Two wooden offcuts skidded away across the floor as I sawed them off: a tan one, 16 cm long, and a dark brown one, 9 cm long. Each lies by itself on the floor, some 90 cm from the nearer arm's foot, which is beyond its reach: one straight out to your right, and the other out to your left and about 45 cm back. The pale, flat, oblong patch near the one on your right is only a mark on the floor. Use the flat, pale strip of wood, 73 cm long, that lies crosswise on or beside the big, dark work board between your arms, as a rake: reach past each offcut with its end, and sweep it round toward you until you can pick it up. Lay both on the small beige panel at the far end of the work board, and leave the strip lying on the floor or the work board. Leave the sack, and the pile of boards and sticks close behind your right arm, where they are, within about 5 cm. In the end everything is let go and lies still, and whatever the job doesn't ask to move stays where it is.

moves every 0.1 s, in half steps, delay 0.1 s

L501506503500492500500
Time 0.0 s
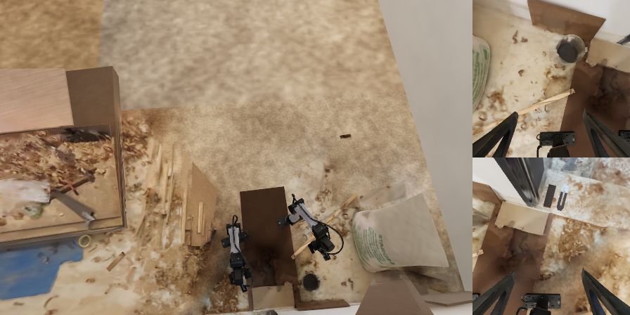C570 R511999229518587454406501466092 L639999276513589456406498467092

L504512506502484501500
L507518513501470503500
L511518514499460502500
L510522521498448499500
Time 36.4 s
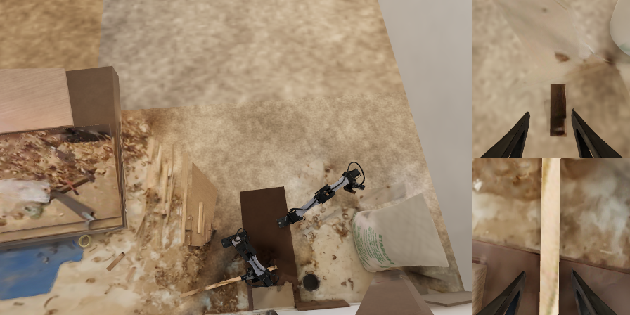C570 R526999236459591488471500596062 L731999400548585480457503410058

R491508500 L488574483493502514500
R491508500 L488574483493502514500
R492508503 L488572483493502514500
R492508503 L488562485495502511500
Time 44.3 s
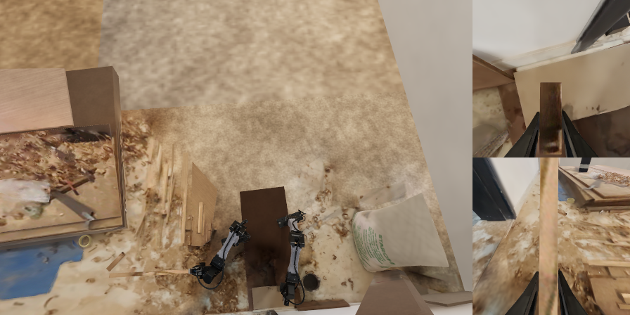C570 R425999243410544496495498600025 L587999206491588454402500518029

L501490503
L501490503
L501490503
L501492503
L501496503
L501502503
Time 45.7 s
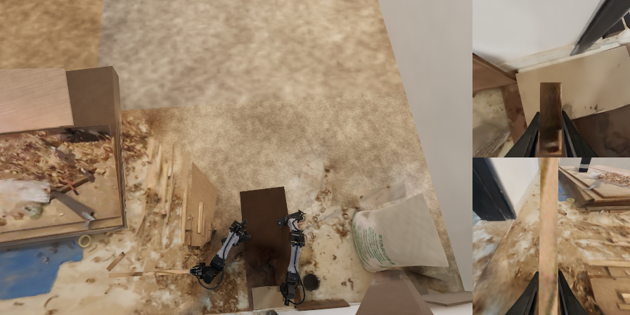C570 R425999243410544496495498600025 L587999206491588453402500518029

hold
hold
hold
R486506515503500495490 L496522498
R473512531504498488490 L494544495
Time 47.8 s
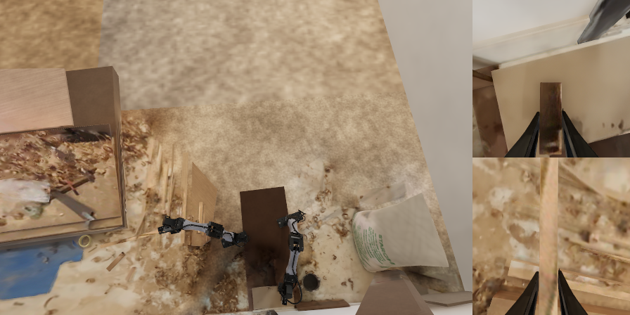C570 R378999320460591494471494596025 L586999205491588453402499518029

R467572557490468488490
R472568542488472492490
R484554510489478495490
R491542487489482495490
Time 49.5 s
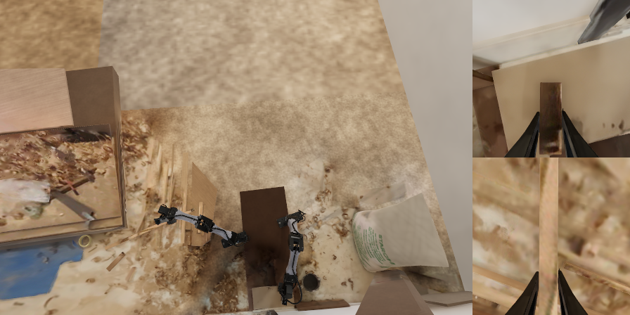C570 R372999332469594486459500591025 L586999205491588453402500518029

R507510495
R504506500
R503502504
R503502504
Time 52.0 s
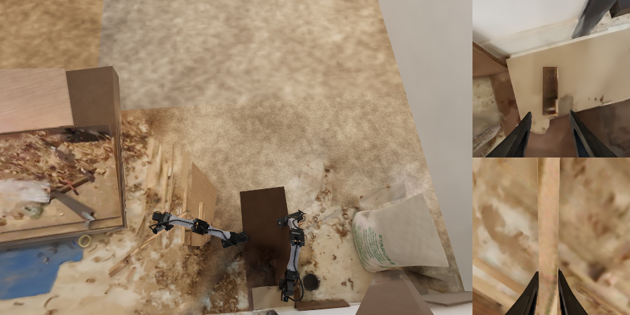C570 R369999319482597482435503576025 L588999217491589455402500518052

R489484470495468509490 L557438652
R489482472495468509490 L556450654
R491482473495468509490 L551452656
R493480474495468509490 L547452654496506503500
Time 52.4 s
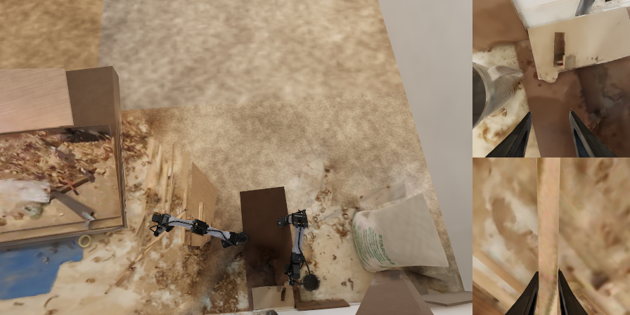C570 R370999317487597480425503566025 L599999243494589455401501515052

R493480474495468511490 L544452652495506502500
R492478476495468511490 L539458643495508502500
R494478477495470511490 L535464634496508503500
R494478477494470512490 L525474605496510503500
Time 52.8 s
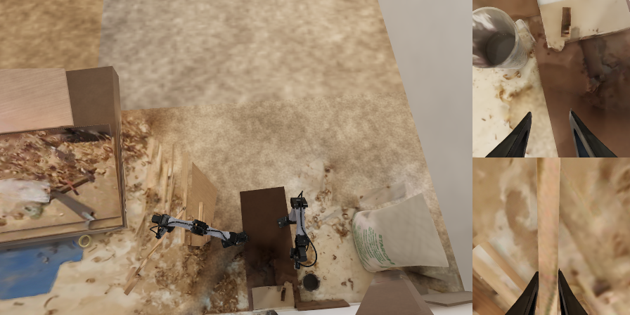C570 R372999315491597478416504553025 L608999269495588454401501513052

R494478477494470512490 L514482579496512503500
R498478477493470510490 L500492545498512504500
R503476477491470509490 L493500523500510504500
R501476476491470509490 L489506512500508504500
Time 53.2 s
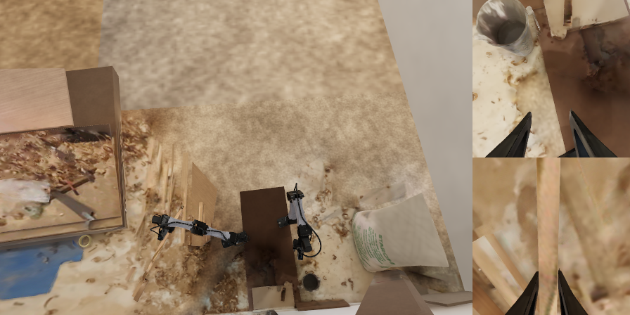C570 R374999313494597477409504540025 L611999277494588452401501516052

R501476476492472512490 L491506513500506504500
R500476478492472512490 L492506512500504504500
R503474477490472511490 L492502512
R498464481493470514490 L494502508
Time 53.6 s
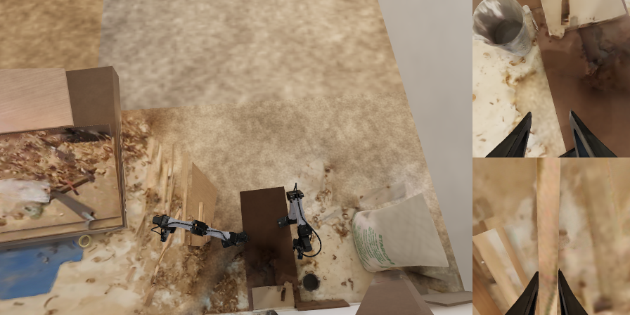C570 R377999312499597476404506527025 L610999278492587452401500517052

R504464479492472512490 L495502506
R504464479492472512490 L498502504
R504462479492472512490
R501458480493472514490
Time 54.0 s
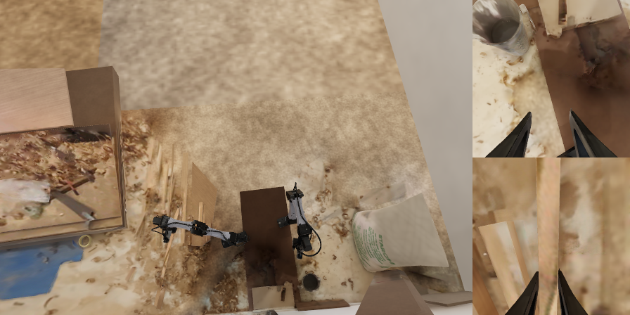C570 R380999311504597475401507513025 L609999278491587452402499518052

R501458480493472514490
R501456480493474514490
R500452482493476514490
R497448485492480516490
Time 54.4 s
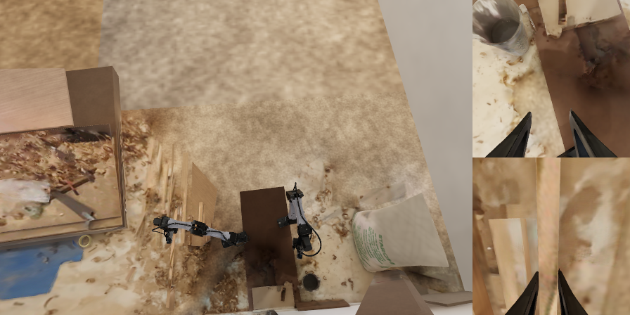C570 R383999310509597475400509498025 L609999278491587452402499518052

R494446486492484516490
R492446485492486516490
R490444484492490516490
R486444484491494518490
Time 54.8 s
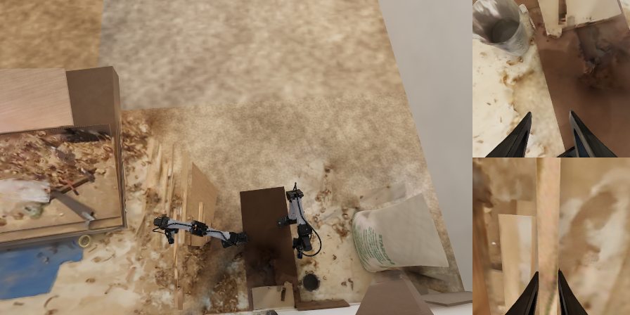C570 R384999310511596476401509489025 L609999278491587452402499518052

R486444484492498516490
R484432483487506516490
R481420484483514516490
R474402480477524520490
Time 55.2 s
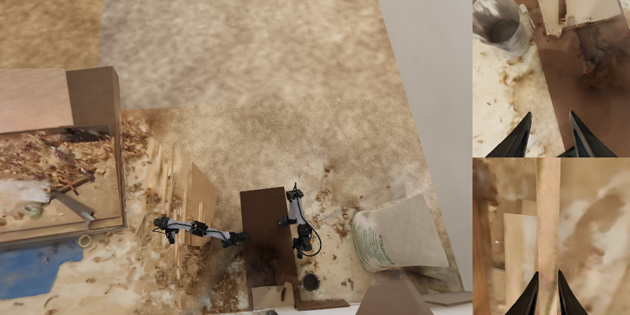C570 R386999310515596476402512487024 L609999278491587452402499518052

R466388478470534523490
R471384465465546525490
R478378460461554527490
R493374447460560529490
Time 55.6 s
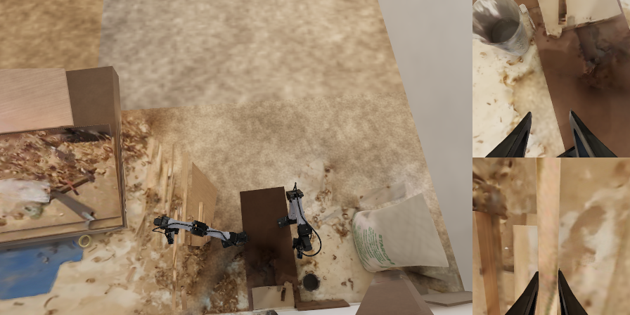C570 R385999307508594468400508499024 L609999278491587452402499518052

R503376437458564526490
R511380429455564522490
R511386425454564519490
R513388421452564518490
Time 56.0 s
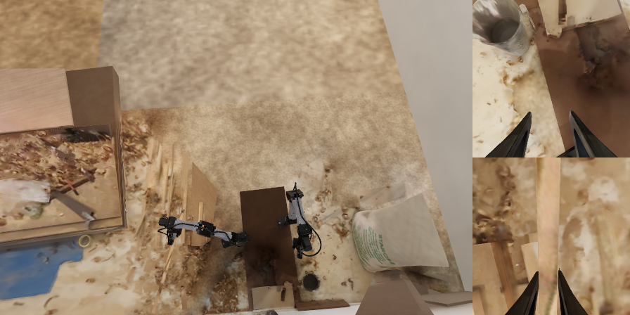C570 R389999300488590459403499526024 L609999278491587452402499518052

R515388418452562518490
R518388417452556516490
R517392423453552514490
R509404437456542511490
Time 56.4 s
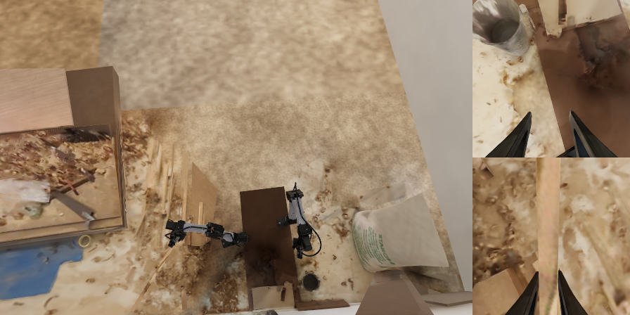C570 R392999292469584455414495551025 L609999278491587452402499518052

R508414448461534511490
R500424460468522511490
R498430468473512509490
R493432474476506512490
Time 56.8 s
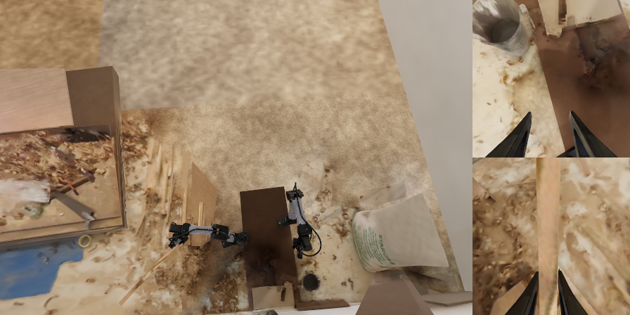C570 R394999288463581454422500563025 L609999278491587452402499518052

R492432476479502514490
R492432476480500517490
R490430475480500517490
R491438478481498515490
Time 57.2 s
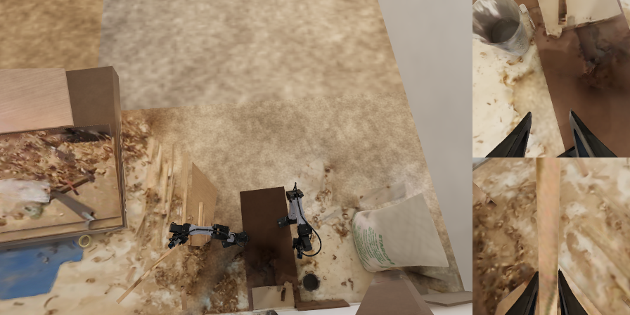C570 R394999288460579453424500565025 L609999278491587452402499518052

R494456481486498511490
R493474487490498506490
R495484493495498504490
R495488497
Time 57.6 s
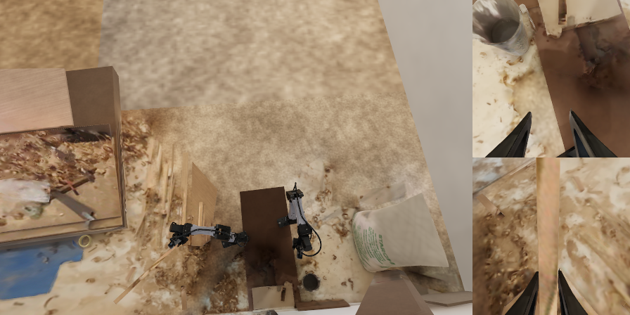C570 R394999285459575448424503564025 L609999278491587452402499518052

R496490500
R495492502
R496494503
R497496501
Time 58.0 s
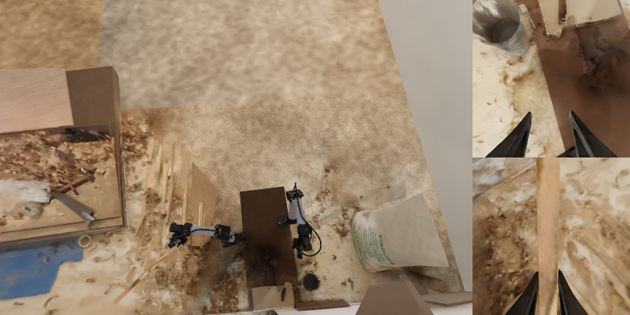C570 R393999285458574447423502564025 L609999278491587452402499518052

hold
hold
hold
R504494488505504496490
R508486475509508491490
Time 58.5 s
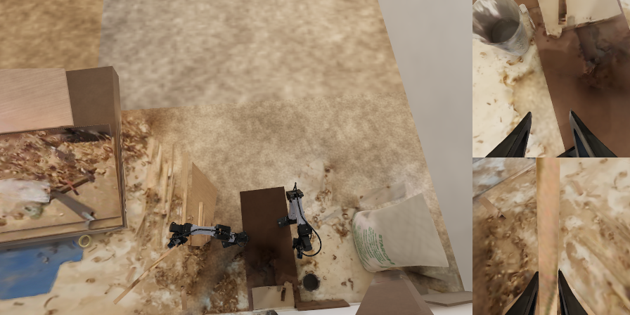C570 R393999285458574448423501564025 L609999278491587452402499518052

R516488450516518481490
R521494437522528475490
R526530421525538468490
R526562417529548465490
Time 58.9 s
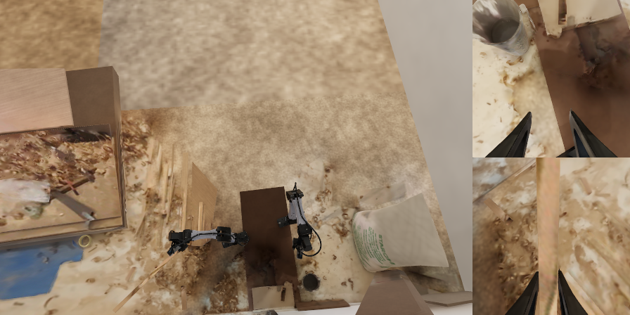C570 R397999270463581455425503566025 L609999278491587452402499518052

R531594421531554462490
R533620431533558461490
R523658455533554461490
R514680471535550466490
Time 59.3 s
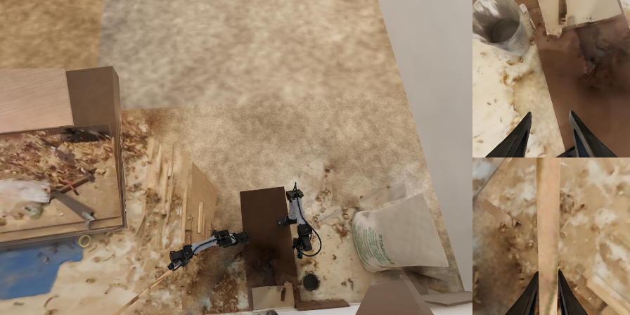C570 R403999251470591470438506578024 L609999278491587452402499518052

R512674495531542473490
R516662508530532477490
R514628521524524483490
R511604526520518488490
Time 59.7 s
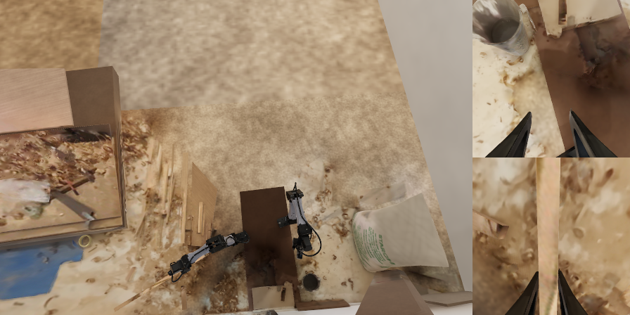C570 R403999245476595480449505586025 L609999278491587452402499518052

R514580530518514491490
R514570530518510491490
R519564530519508489526
R517560529518506491526
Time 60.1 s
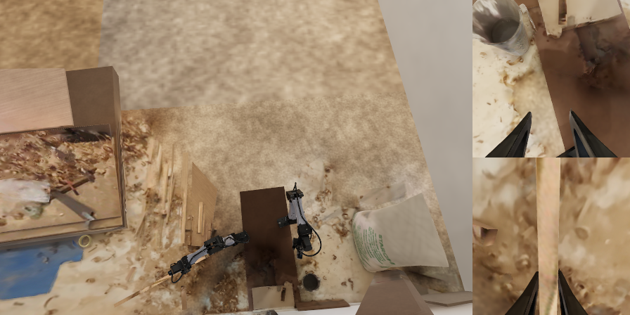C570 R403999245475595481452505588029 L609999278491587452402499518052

R519560530518506491520
R520560531519506489500
R524562532520506488500
R524562532520506488500
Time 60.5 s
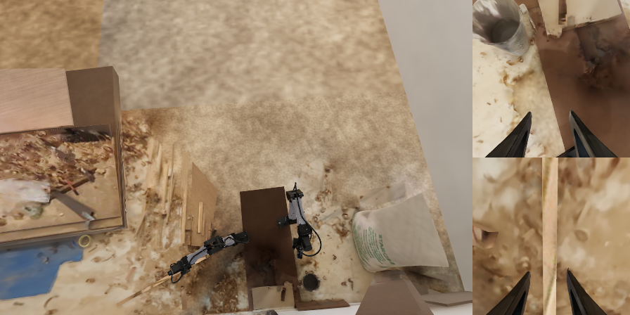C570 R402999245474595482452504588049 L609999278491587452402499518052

R519532528517504488500
R513490518510500494500
R505440491502486501500
R495402466495474506500
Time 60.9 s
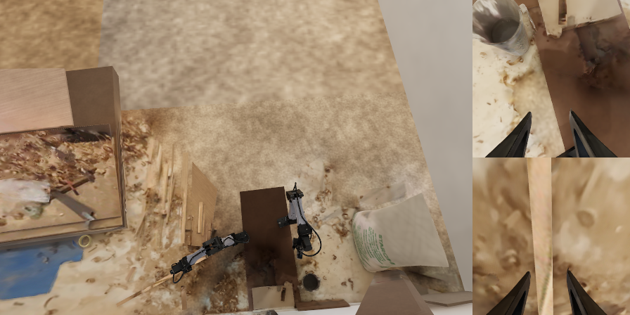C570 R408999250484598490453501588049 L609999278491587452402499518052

R484390438489458512500
R486396421486448515500
R495414417483440512507
R502428416484438510507
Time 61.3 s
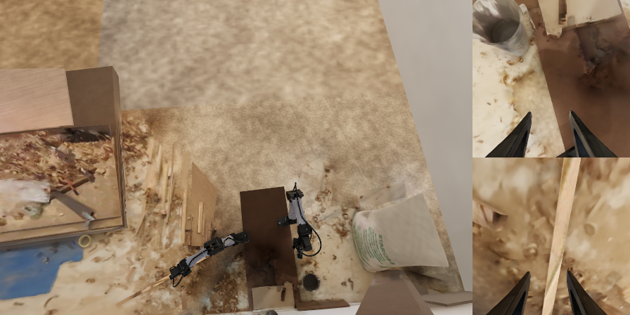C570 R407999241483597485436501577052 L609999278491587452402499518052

R504442417485436508507
R509454417487436504500
R512466419487434503500
R514468420486434502500
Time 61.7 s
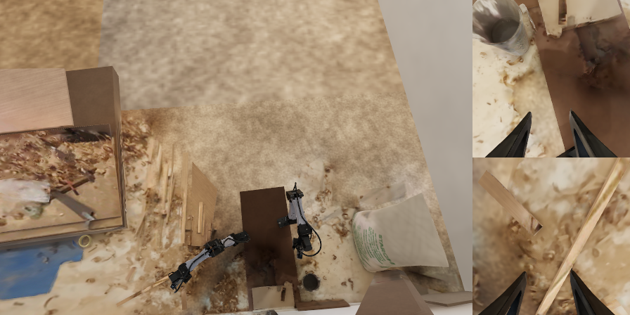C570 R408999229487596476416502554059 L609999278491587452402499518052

R517466419485434503500
R518464420484434505500
R521464419484434505500
R522466421484434505500
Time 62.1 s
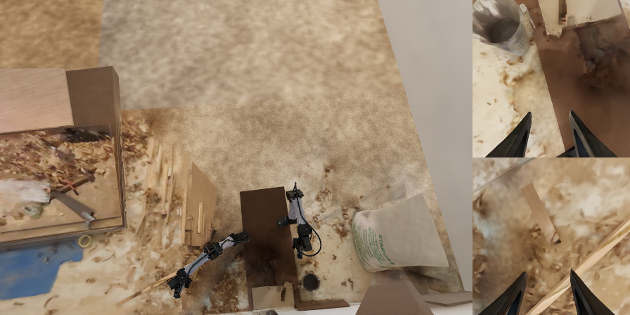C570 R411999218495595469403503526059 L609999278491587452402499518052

R522470426484438505500
R521474432482442504500
R518476446485452503500
R515480456485462503500
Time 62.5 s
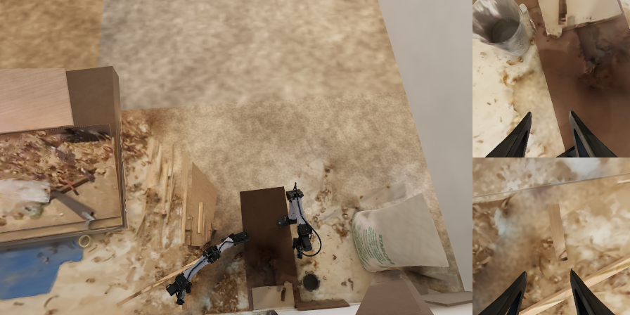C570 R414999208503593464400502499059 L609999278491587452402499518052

R510484471487474503500
R507486481491482500500
R505488487492488498500
R502490487492492498500
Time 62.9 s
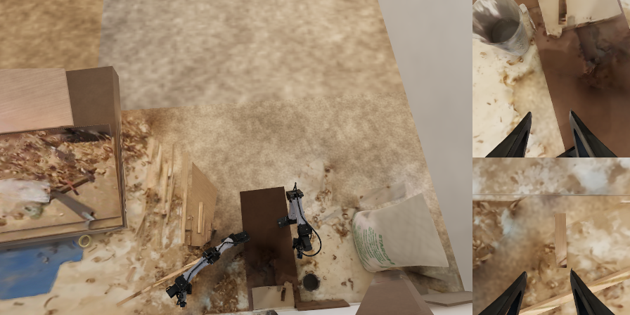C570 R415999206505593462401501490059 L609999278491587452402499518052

R504492488492494498500
R504492488494494499500
R502492492494496499500
R501494494
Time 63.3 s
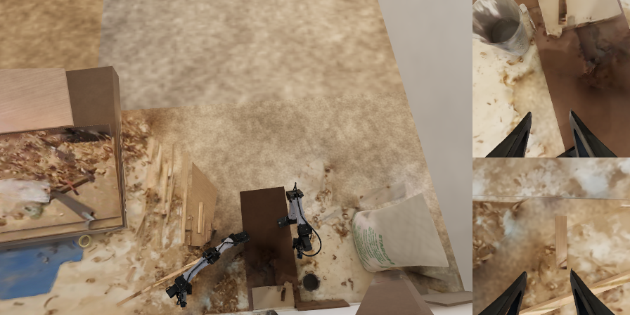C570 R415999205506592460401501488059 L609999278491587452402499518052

R500498496
hold
hold
hold
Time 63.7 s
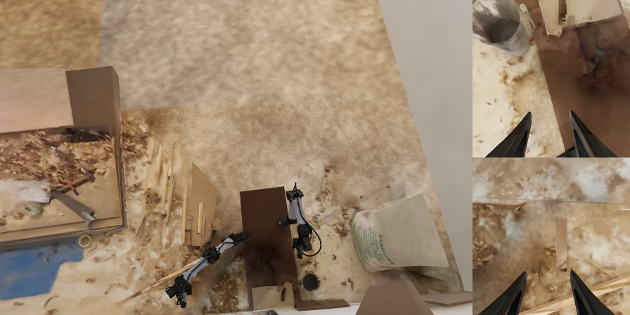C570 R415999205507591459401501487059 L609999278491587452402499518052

hold
R494518495
R488534487
R483564480
R483588476
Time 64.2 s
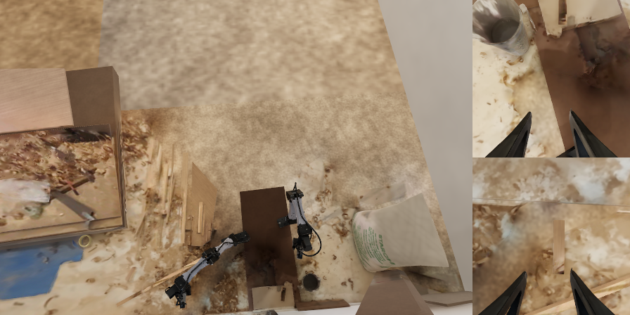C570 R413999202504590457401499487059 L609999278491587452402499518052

R486604475507500495500
R491614478508500493500
R497610485507500495500
R499598493505500496500
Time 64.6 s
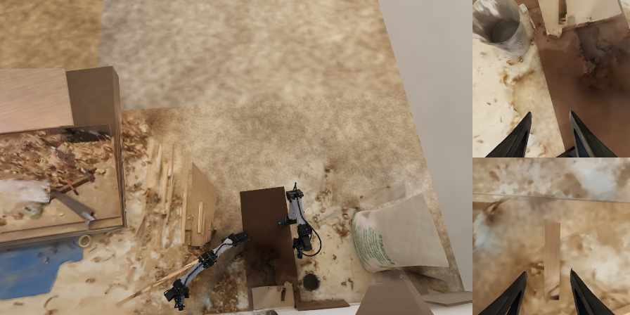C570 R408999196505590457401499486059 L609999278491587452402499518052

R509574505506502496500
R513558509507502495500
R514540512507502495500
R511528510506502496500
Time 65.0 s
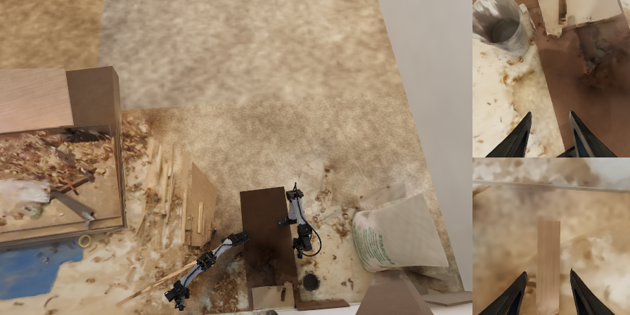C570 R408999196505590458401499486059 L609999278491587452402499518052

R511524510506502496500
R512522511506502496500
R512522511507502495500
R512522511507502495500
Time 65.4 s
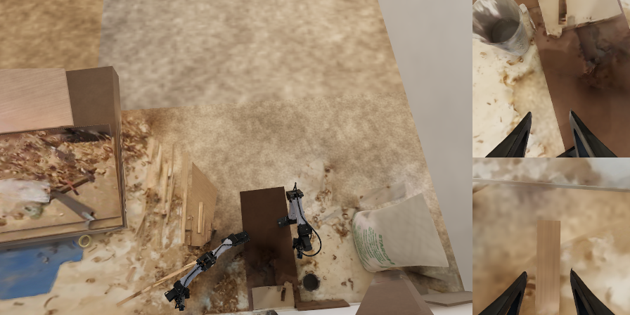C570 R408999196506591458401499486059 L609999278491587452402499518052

R508514506
R508512506
R504510506
R502506505
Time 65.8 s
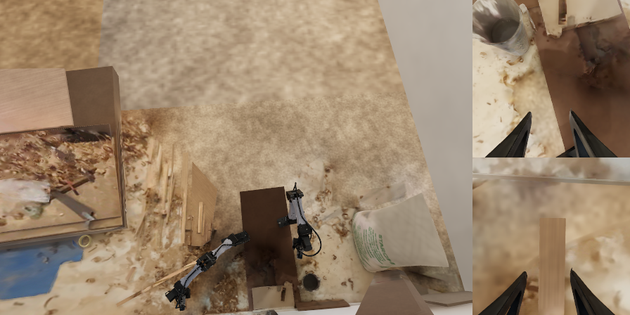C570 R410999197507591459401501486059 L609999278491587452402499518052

R500504504
hold
hold
hold
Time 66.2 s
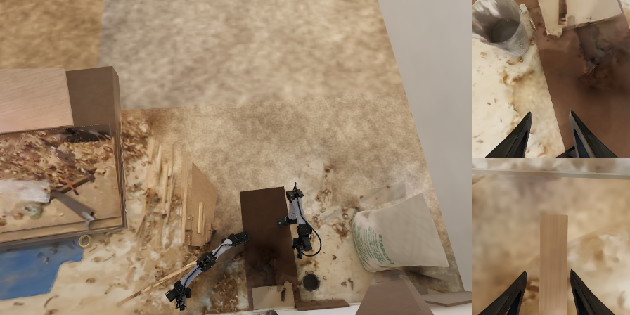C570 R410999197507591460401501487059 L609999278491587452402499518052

hold
R498498499497500501460
R500498500497500501460
R500498500500500500462
R500498500500500500468
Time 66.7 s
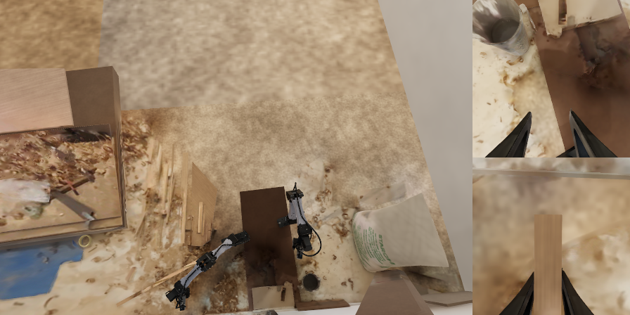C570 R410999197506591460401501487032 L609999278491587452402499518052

R500498500500500500468
R500498500500500500468
R504480513498500499490
R510462525497502501490
R533432541496508500490
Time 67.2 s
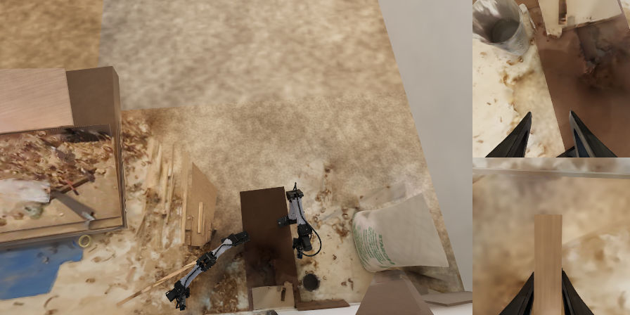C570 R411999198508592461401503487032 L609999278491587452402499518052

R548400547495512502490
R574380535495522506490
R594366514495530511490
R616378501496534512490
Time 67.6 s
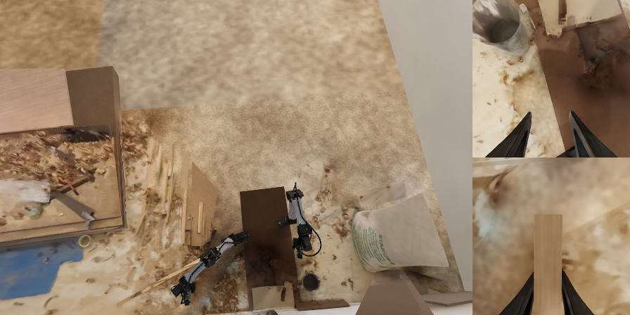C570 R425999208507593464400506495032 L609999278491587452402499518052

R632400493499536511490
R632422500501542507490
R627432506501546507490
R624436507498550508490
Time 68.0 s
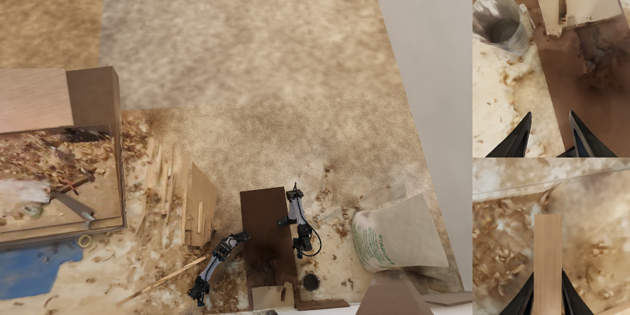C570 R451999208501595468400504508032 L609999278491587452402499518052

R622438506495550509490
R625442505493552510490
R624448507493552510490
R626454508493552510490
